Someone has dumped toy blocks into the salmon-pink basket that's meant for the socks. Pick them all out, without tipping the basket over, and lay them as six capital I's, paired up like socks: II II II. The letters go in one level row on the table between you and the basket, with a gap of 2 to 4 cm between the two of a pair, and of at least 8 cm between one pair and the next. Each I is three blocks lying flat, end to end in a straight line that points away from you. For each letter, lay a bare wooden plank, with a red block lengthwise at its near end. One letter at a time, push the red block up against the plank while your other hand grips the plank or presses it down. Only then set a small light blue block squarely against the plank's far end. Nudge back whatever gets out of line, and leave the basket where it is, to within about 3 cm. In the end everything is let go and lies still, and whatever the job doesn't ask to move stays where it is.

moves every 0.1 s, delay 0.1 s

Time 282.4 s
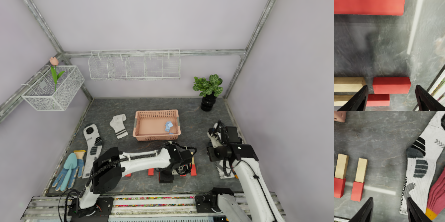C551 R555664318491593536598502519050 L490688294485599497502497400071

L491466496505500497460
L487462493509499493460
R490502506498501501500 L480458491514498488460
R480503513496503502500 L478457492518497483469
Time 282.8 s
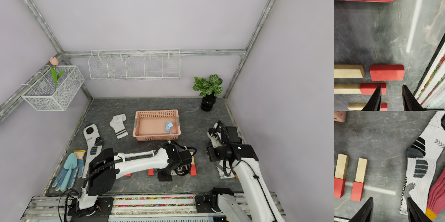C551 R555664318491593536598502519050 L487681291485599498503498400027

R468505518495504502500 L479466497520496480478
R464505520495507502500 L483475501519495480500
R467506518496510501500 L489483504517495481500
R467505516498511501500 L491487505516495482500
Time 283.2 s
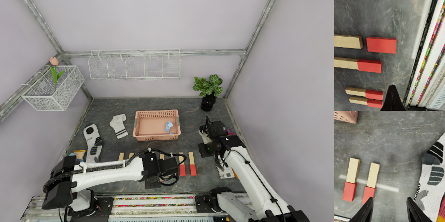C551 R544666323489595528598505521050 L476674285497599511505511401000

R465507514499512500500 L491489505516495481500
R463508512499511500500 L490489505516495480500
R462509510500511500500 L491490505515494479500
R462509508500512499500 L494492506515494478500
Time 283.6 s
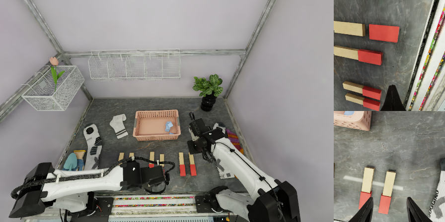C551 R533668326490596525598505517050 L469675283506598521510520402000

R461510506501511499500 L495495507514494478500
R461510504501511499500 L499497507514494478500
R461511501502511499500 L504498508513494477500
R461510500503510499500 L508498508513495476500
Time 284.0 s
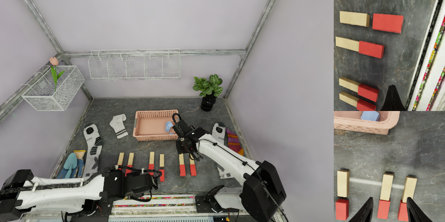C551 R517672327493597523599504511050 L463679282520593531517528406000

R461510497503510500500 L519498507512497476500
R462511495504510500500 L531497506512498476500
R464511494504509500500 L539495506511499476500
R466511492504509500500 L545494506510500480500
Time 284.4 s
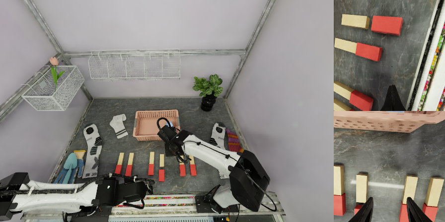C551 R504676324494597525600504507050 L464685281533587538521532408000

R470509492504508500500 L546493507508501484500
R475508493504508500500 L546491506507501486500
R485506496504507499500 L538485506506501487500
R489506497504506499500 L537480506506502487500
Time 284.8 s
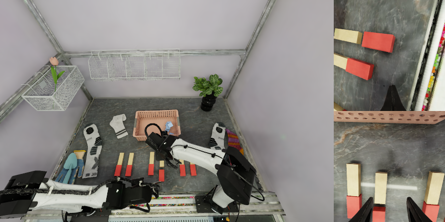C551 R493679321494596527600505504050 L472691280538584540521534408000

R492506497503505499500 L534480506506502488500
R492506496503504498500 L531484505505502490500
R492506496503504498500 L528485505505502491500
R494506497503503498500 L526485504505501491500
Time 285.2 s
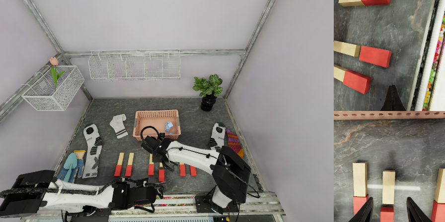C551 R489680319495596528600506501050 L478691281541582540521534408000

R496505498502503498500 L524483504505501491500
R502506499502502497500 L521483504505501491500
R505507499501502496500 L517482506505500492500
R508508498501502496500 L516482506504500492500
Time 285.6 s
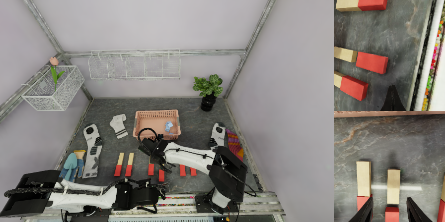C551 R487681318495596529600506499050 L480691280543581539520534408000

R508508498501501496500 L515483506504500492500
R508508498501501496500 L514483506504500492500
R508508497501501496500 L514483506504500493500
R509508497501501495500 L513484506504500493500
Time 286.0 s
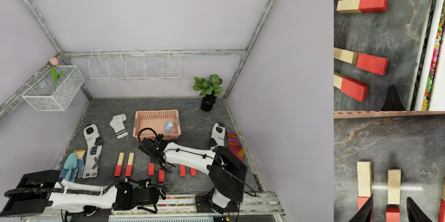C551 R487681318494595529600506499050 L481691280543581540520534408000

R509508497501501495500 L513484506504500493500
R510508497500501495500 L513484506504500493500
R509508497500501495500 L513484506504500493500
R509508497500501495500 L513484506504499493500
R509508497500501495500 L512485506504499493500
R509508498501501496500 L509487505503499494500
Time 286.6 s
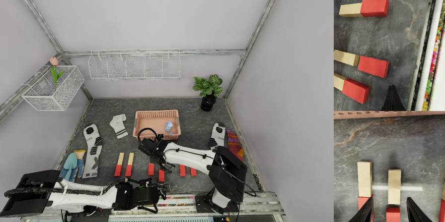C551 R487681318494595530600506499050 L482690281545580540520535408000

R508508498501500496500 L506490504503499496500
R509508498501501495500 L504492503502499497500
R509508497500501495500 L504492503502499497500
R509508497500501495500 L504492503502499497500
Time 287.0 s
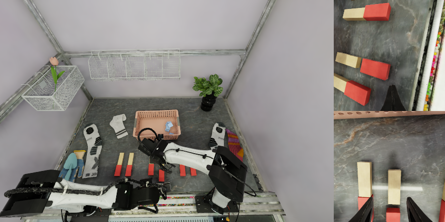C551 R487681318494595530600506499050 L483689281546579541521536409000

R509508497500500495500 L504492503502499497500
R509508497500500495500 L504492503502500497500
R508507498500500496500 L504492503502500497500
R508507498500500496500 L504492502502499497500
R508508497500500496500 L504492502502499496500
R509508497500501495500 L504492503501499496500
R509508497500501495500 L504492502501499497500
R509508497500500495500 L504492502501500497500
R509508497500500495500 L504492502501499497500
R510516498500500496500 L508501503501499497500
R511522498500500496500 L511507504501499497500
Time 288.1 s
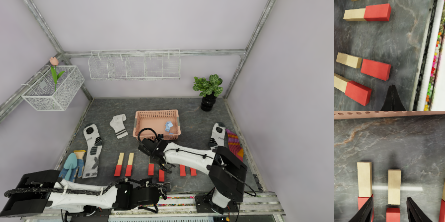C551 R487681318494595530600506498050 L483689281546578541520536409000

R512524498500500495500 L512509505501500497500
R510524499500500495500 L510508504501500497500
R508522501501500496500 L510505503501500496500
R508521501501500496500 L508505502501500496500
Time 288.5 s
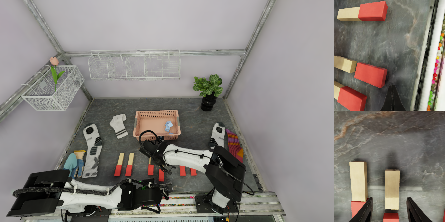C551 R488686318495596529600506498050 L486693281546578541520536409000

R509520501501500496500 L505506502
R509516500501500496500 L503504502
R508515501501500496500 L501503502
R507515502500500496500 L498503502
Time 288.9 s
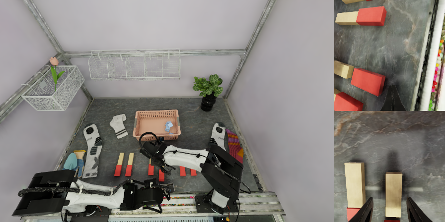C551 R487689318495595530600506498050 L488694282549577542521536409000

R506516503500500495500 L497503501
R507515502500500495500 L497503501
R508511502500500496500 L496504501
R508507502501500496500 L496504501
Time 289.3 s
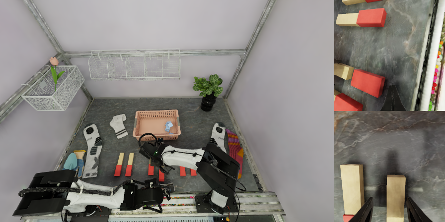C551 R487692318495596529600505499050 L489694282549577542521536409000

R508506501501500496500 L496504501
R509506500501500496500 L496504502
R509506500501500496500 L496504502
R509506500501500496500 L497503501
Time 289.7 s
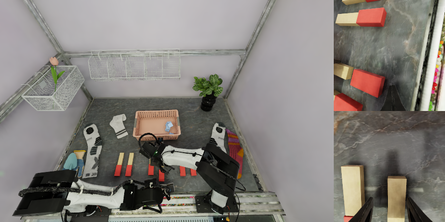C551 R486692319495595529600506499050 L488695282549577542521536409000

R509506500500500496500 L498501501
R510506500500500496500 L498501502
R509506500500500496500 L498501502
R509506500500500496500 L498501501
R509506500500500496500 L498501501
R509506500500500496500 L498501502
R509506499500500496500 L498501502
R509506499500500496500 L498501501
R506505499 L498501501
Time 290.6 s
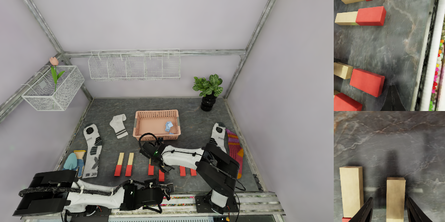C551 R487692319496595530600505499050 L488695282549577542521536409000

R504503500 L498501502
R504503500 L498501502
R503502500 L498501501
R503502500 L498501501
R503502500 L498501502
R503502500 L498501502
R503502500 L498501501
R503502500 L498501501
R503502499 L498501502
R503502499 L498501502
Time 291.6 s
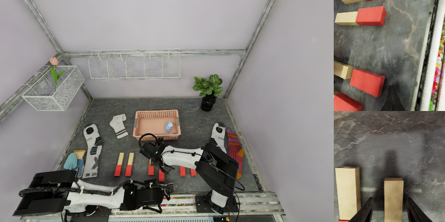C551 R488693319497595530600504499050 L488695282549577542521536409000

R502501499 L498501501
L498501501
L498501501
R501501500500500500460 L498501502
R501501499500500500460 L498501502
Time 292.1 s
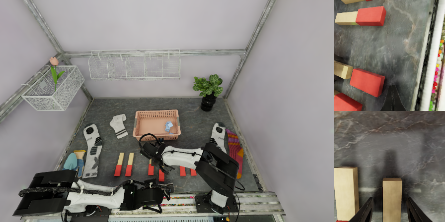C551 R488693319497595530600503499050 L488695282549577542521536409000

R501501500500500500469 L498501501
R501501499500500500478 L498501501
R501501499500500499478 L498501502
R501501499500500499478 L498501501
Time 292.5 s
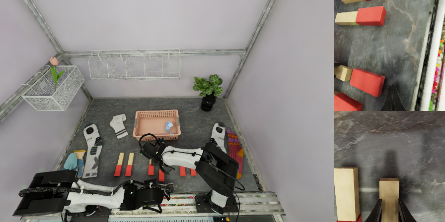C551 R488693319497595530600503499024 L488695282549577542521536409000

R501500502 L498501501
R500500505 L498501502
R500500506 L498501502
R500499508 L498501501
R499499509 L498501501
R499499508 L498501502
R498499505 L498501502
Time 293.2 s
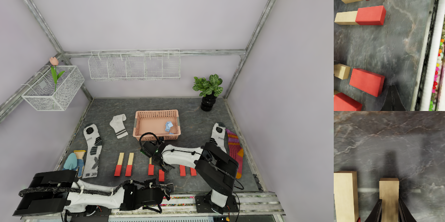C551 R488693321498595530600503499024 L488695282549577542521536409000

R498499504 L498501501
R498499503 L498501501
R498499503 L499500502
R498499503 L499500502
R498499503 L499500501
R498499503 L499501502
R498499502 L499501502
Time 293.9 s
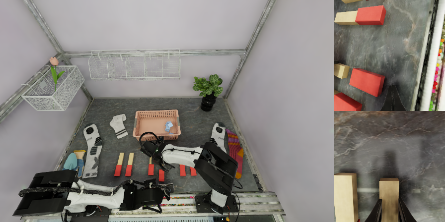C551 R488693321498595530600502499024 L488695282549577542521536409000

R498499502 L498501502
R498499501 L499500501
R498499501 L498501501
R498499501 L498501502
R498499501 L498501502
R498498501 L498501501
R499499501 L498501501
L498501502
L498501502
L498500502
R499501500 L497501506
R499502500 L495501511
R499502500 L496501515
